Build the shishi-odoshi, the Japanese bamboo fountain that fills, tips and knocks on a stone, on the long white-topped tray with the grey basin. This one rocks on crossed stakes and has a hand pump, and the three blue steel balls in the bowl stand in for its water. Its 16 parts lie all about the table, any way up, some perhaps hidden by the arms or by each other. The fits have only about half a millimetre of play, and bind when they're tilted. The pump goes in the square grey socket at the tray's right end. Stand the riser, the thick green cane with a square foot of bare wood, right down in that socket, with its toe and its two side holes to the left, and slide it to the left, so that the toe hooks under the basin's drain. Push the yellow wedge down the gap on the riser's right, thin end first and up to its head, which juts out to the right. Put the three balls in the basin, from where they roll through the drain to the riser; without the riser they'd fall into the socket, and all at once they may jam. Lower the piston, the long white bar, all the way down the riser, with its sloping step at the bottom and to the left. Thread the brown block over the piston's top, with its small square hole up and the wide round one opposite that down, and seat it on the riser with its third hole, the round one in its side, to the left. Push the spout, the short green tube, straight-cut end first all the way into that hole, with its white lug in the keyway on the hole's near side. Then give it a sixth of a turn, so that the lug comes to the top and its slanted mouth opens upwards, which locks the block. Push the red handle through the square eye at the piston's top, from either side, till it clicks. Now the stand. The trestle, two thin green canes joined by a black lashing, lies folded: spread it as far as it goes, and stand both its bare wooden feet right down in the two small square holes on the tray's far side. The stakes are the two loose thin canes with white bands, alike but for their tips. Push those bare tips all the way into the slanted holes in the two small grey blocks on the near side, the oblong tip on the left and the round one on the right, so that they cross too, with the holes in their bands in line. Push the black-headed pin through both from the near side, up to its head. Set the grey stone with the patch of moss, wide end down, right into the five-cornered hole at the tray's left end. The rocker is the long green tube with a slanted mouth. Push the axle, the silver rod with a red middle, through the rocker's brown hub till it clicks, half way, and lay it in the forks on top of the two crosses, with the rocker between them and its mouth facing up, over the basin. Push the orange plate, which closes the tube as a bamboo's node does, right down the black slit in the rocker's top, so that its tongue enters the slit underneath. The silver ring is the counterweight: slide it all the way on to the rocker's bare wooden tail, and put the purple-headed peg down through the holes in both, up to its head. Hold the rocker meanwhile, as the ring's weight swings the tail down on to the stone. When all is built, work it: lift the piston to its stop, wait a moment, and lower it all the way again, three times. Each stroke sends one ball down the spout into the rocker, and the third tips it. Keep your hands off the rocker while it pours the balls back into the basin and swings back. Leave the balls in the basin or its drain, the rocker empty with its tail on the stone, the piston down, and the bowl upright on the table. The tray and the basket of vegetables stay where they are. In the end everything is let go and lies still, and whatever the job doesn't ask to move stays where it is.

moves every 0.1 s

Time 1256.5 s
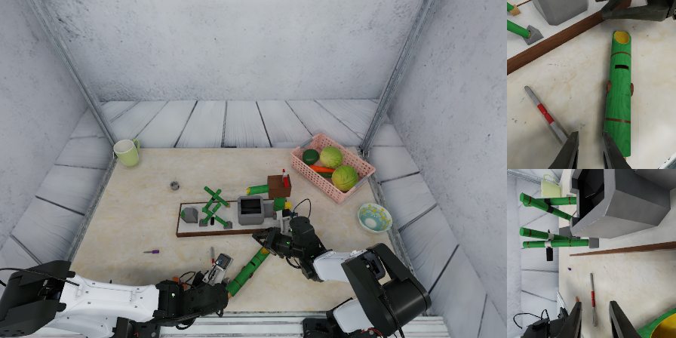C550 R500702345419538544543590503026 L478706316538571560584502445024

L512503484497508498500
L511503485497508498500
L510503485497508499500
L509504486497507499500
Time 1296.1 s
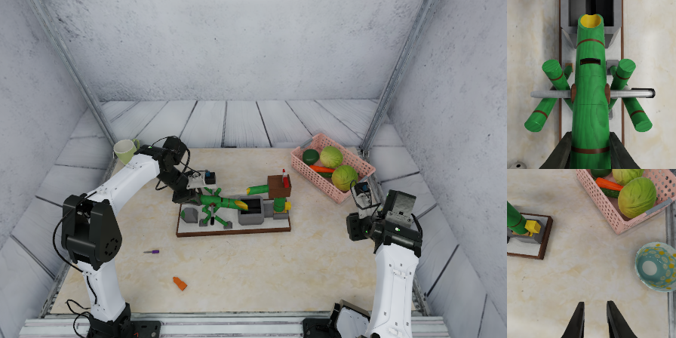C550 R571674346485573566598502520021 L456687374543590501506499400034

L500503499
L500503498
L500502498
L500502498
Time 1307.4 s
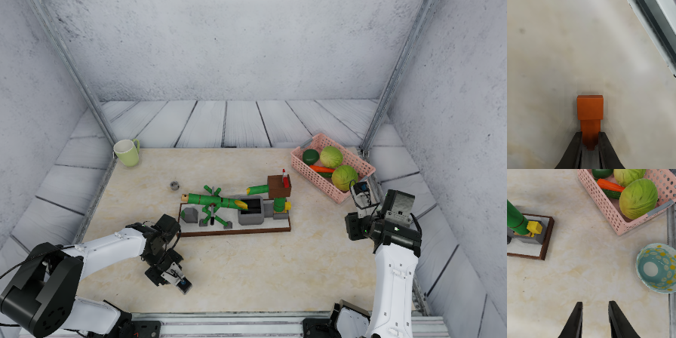C550 R569673346483573566597502523026 L438720317516598485439498421017

R462492505497493510500 L501475502500497499490
R458491505495493512500 L503469505501495497490
R461494504493495513500 L504470506501494497490
R460494504492495513500 L505472506500492495490
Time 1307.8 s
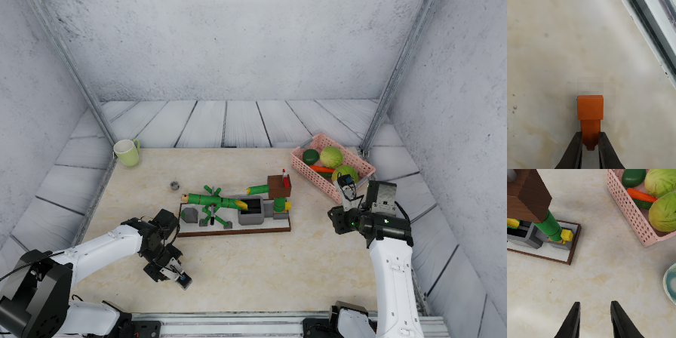C550 R557670349471573562594511532028 L439714319518598488442501419017

R458494504491495514500 L506474507499489493490
R456493504490495514500 L508474509499487491490
R456492504489495513500 L510474511500485490490
R456492504488496513500 L512474513500484489490
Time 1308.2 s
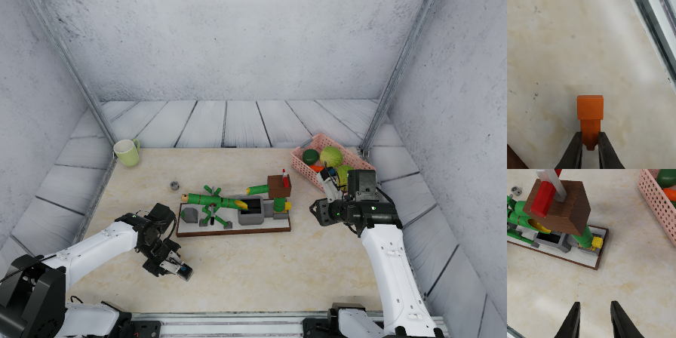C550 R544667351459573555590522538028 L440709321523597490450503413017

R457493503488496512500 L513474515501484488490
R457494503488497511500 L513473517501484487490
R457494503487497511500 L514472518501484486490
R457493504487497510500 L515471519502484486490
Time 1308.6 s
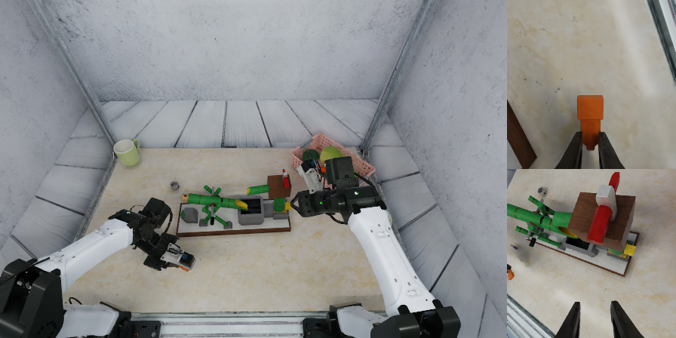C550 R528663353447573543584535542028 L443704325533594494466506406017

R457493504486498510500 L516470521502485485490
R456493503485499509500 L517469523503485484490
R457494503485499508500 L516469524503485484490
R457494503485500507500 L517468524503485484490
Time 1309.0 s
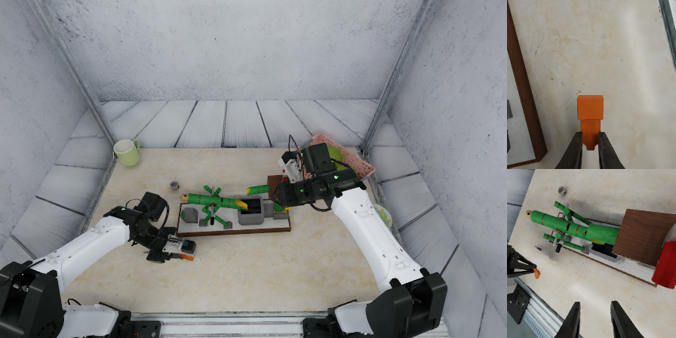C550 R513660356440573533579546541028 L446700330543590499481508402017

R458495503484500506500 L517466525503486483490
R458495503484501506500 L517464526503486483490
R459495503483501505500 L517463527503487482490
R459496502483502505500 L518463527502487481490
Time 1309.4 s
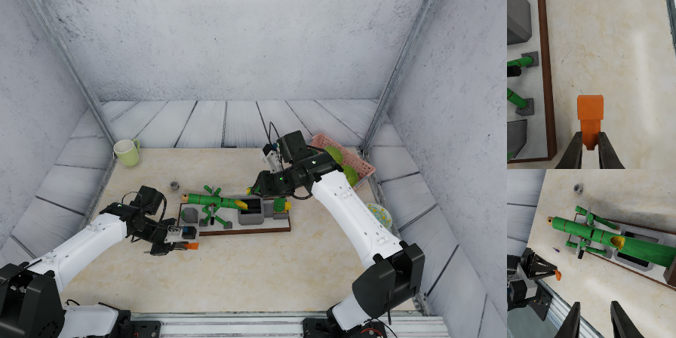C550 R499656358436573524575555536028 L449694336553585504495508400017

R459497502483502504500 L517463527502488481490
R459498501482503503500 L518462529501488481490
R459498502482503502500 L518461530501489480490
R462499502482503502500 L518463529501490480490
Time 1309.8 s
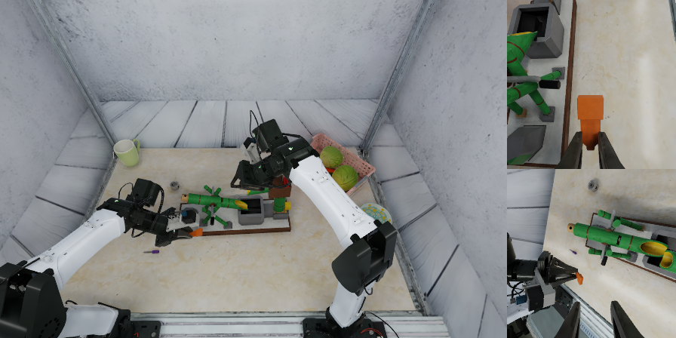C550 R486653360433572517573561530028 L452687342562578509507506400017

R466501500483503501500 L519459531500490478490
R469503499483503500500 L520456534499491477490
R478505497485503499500 L517459530500493480490
R488508496489502499500 L516460529501495481490
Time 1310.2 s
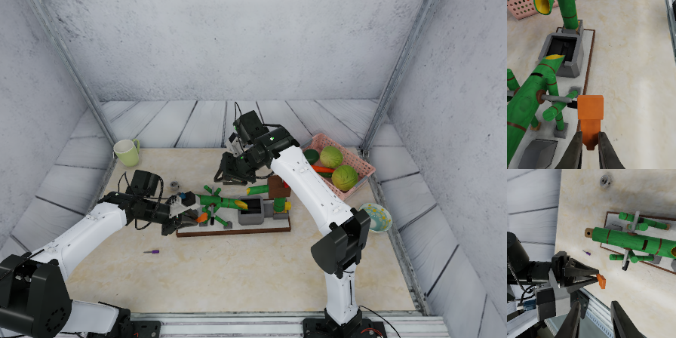C550 R474650362431571510572566521028 L457680350574566514519499402017

R498511495491502498500 L515462524501496482490
R501511496493501498500 L514463524501497483490
R501510497494500498500 L512464522502497484490
R500510498495500498500 L508470518503498488490
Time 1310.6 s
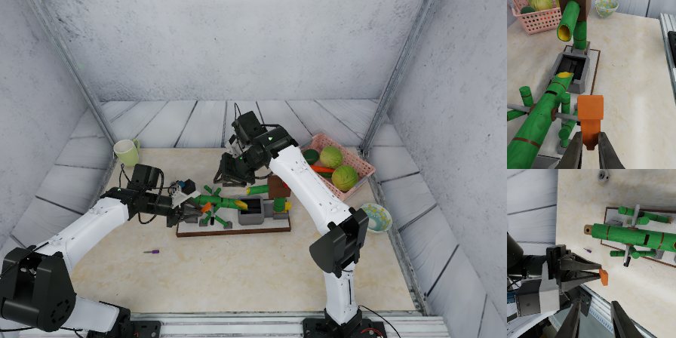C550 R474650361431572509572567518028 L460675355580558515522494403017

R500509499496500499500 L506472515503499489490
R500508500497500499500 L505473515504499490490
R500506500 L505473515504500491490
R500505500 L505474514504500491490
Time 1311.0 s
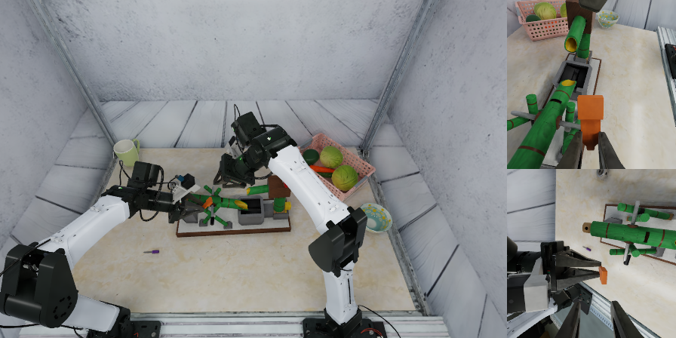C550 R474651360432573507573567516028 L462672358583553515524490403017

R500504500 L505474514504500491490
R501503500 L504475513504500491490
L504475513505500492490
L503477511506500493490
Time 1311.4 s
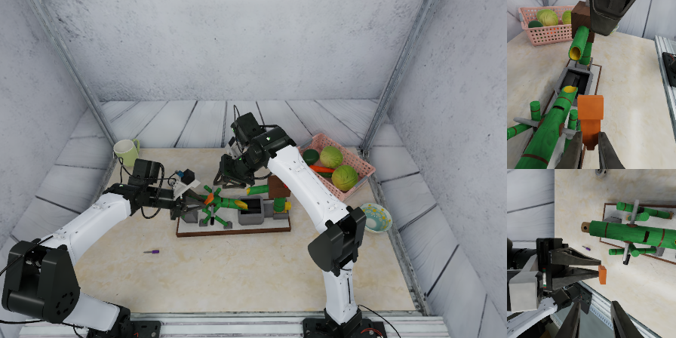C550 R474652361432573506573567516028 L463670360585550515525487404017

L502479509506501495490
L501480508506501496490
L500481507506501496490
L500482506506501496490
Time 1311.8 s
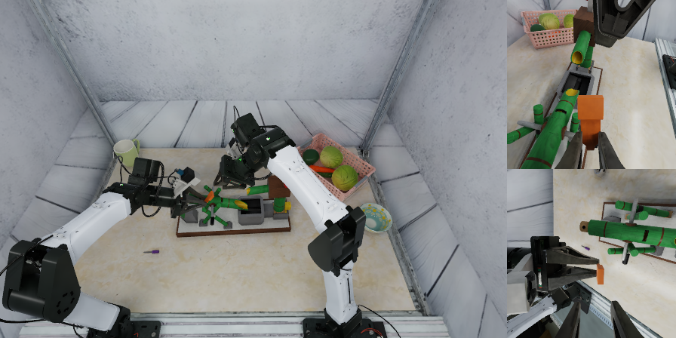C550 R474653360432573505573566515028 L463669360586549515524487404017

L500484506505501496490
L500485505505501497490
L500488504504501498490
L500494502503500499490
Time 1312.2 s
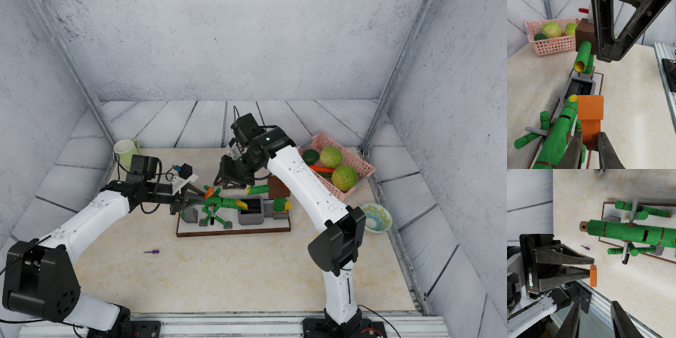C550 R474653360432574505573566515028 L463665362587546516524490403017

L500498500
hold
hold
L500501498
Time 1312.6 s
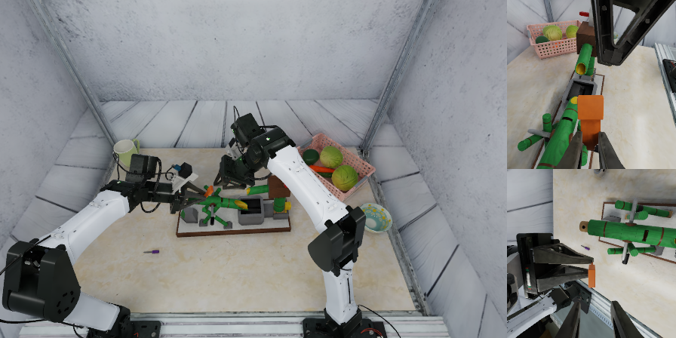C550 R474653360432574505573566515028 L464665362588545517523491403017

L500501498
L499501498
L499502498
L500502498
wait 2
